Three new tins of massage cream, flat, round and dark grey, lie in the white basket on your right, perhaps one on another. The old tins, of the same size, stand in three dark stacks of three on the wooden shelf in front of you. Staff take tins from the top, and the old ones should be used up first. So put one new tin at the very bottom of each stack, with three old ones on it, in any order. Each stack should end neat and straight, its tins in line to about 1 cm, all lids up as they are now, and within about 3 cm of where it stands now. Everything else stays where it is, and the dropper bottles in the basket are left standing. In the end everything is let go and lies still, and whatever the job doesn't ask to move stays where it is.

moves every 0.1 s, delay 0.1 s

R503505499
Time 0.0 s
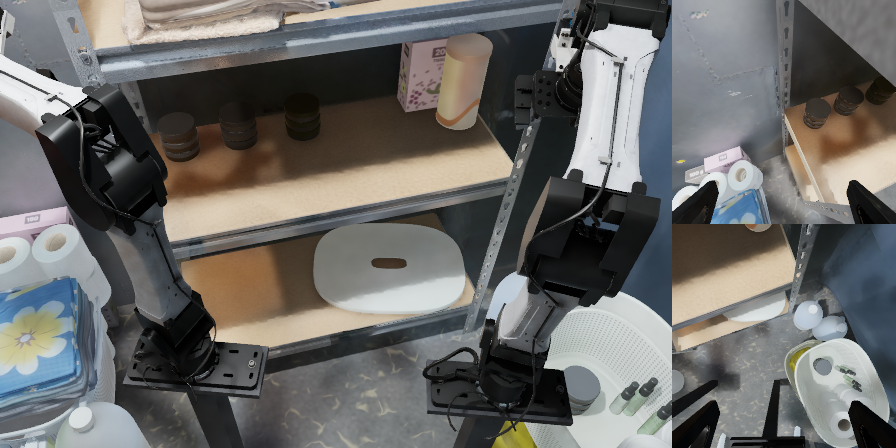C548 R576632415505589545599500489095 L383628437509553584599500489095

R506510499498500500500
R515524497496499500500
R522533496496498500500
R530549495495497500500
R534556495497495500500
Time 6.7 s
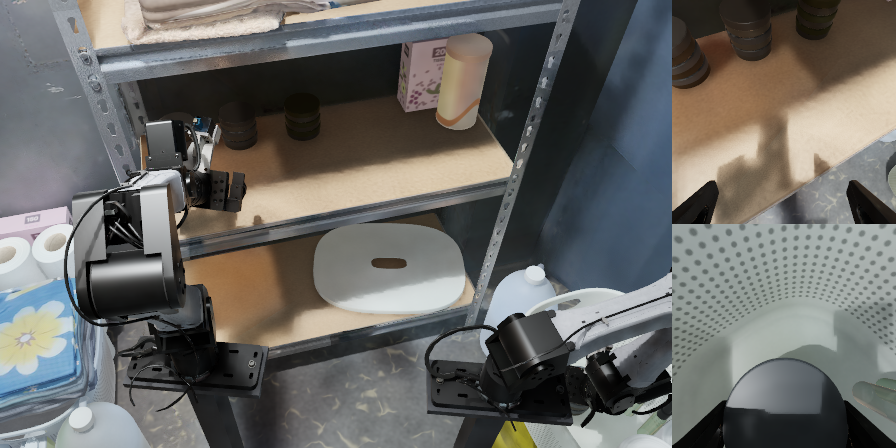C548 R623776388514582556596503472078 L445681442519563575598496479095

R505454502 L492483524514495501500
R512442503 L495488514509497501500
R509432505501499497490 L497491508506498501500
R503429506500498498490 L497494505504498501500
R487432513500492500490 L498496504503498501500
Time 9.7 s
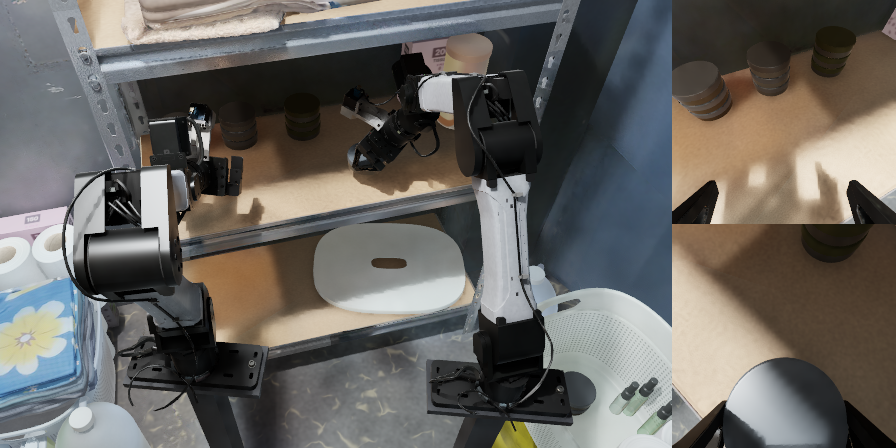C548 R508694473450582530554502584078 L443678448515554583599500483095

R471498520499507499490
R483496515500506499490
R495494509500505499490
R499492507501504499490
R500491505
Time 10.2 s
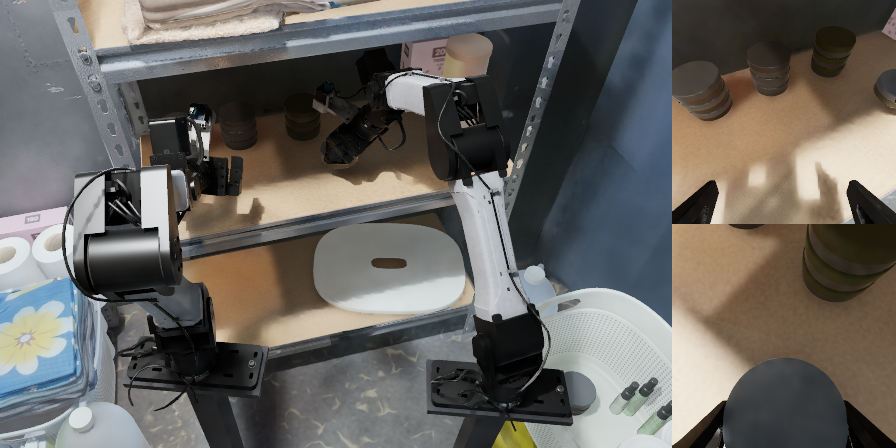C548 R500696478452583530558504581078 L443678448515554583599500483095

R500491505
R499491504
R499491504
R499492504
R499493503
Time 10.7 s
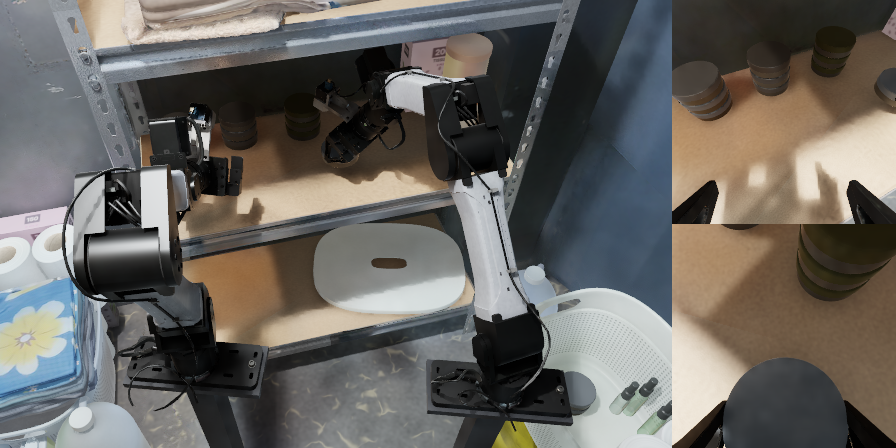C548 R500695478453583531559503581078 L443678448515554583599500483095

R499495502
R500496501
R500497500
R500497500
R500498500
R500498500
R500498500
R500498500
R500498500
R500498500
R500498500
R500498500
R500498500
R497504501 L498501503501499499500
R495510503 L497503505501497499500
R493519504 L492506514504492499500
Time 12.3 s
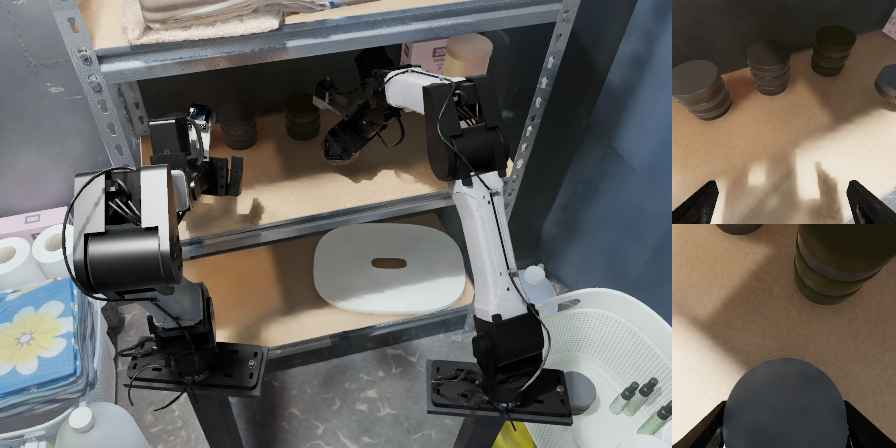C548 R500694479454582532559502581078 L443679448515555582599499483095

R492527506 L486507521508488499500
R494533505 L478510529512482500500
R497537503 L471512532515477500500
R500533501 L468511531518476501500
R501528500 L465505529521475502500
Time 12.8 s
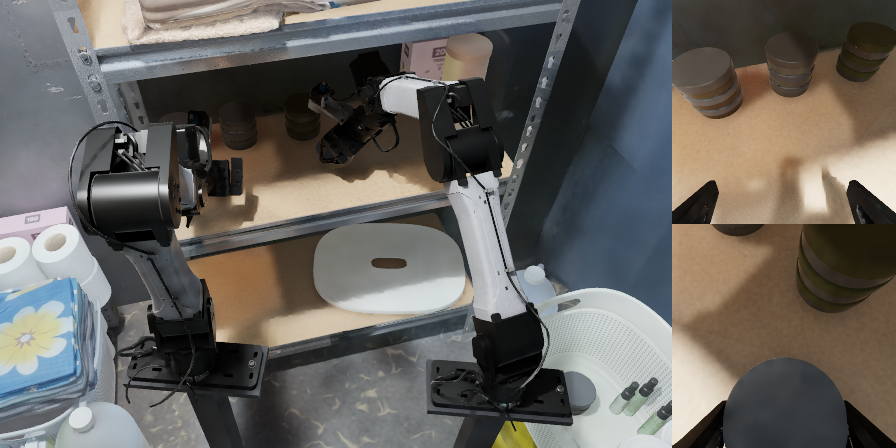C548 R498699481453581534559501581078 L438689458501551586600498500095

R501524499 L466497525523477503500
R501522499 L468492521524479504500
R501522498497500499514 L473488516522483504500
R502523498497500498500 L476486513520485504500
R502523497496500498515 L481483511518488503500
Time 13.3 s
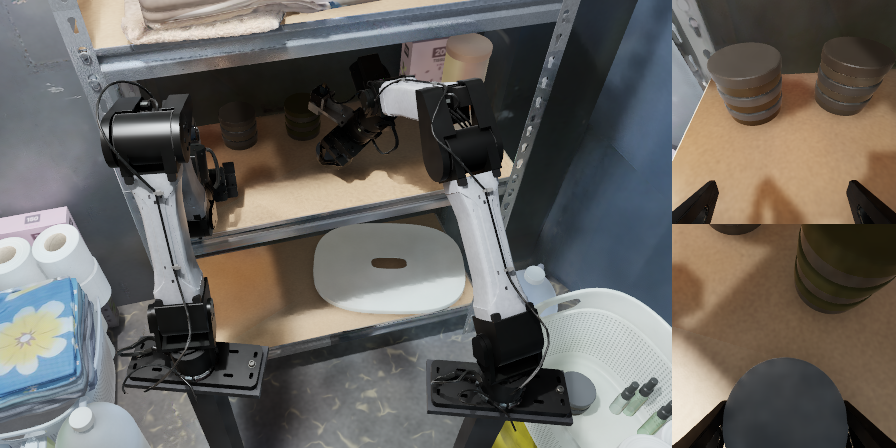C548 R497699481452581535559500581091 L429696465481537591598500520095

R502523497496500498500 L483484510516489503500
R503514496497500498500 L486486508513491503500
R504501496 L488490505511492502500
R510479495500502500500 L490492503509493502500
R517465491500504500500 L491493502507494501500
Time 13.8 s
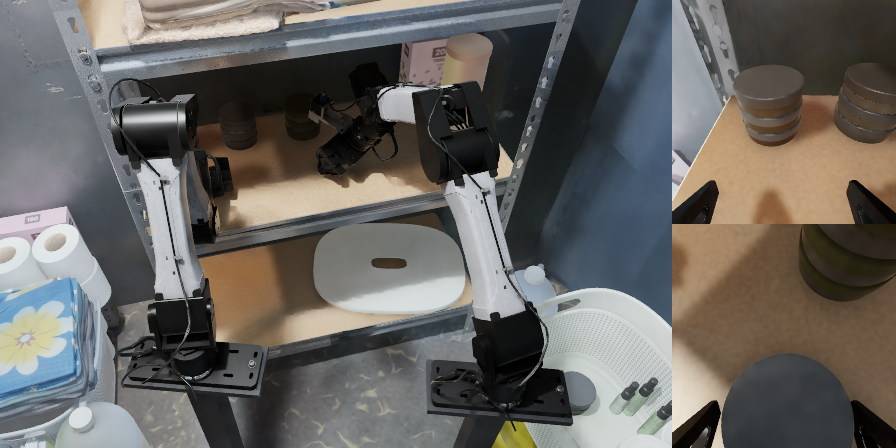C548 R498705480453583532559502581093 L425695469473526593596500528095

R535456486501511501500 L493494501506495501500
R548445486504518503500 L494494500505495501500
R563448486505525503500 L495497499504496500500
R569455490507530502500 L496497498503496500500
R572467487505533501500 L497497498503497500500
